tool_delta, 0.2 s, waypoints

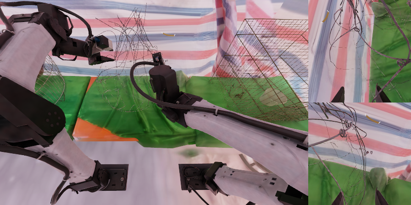R 44 322 344, 4 28 96, 96 -29 4, 39. L -196 284 424, 67 55 49, 9 60 -79, 39. Camera 549, 1 86 51, 100 -1 0

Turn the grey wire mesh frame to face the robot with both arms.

R486502474500497496501 L500509481497503495504
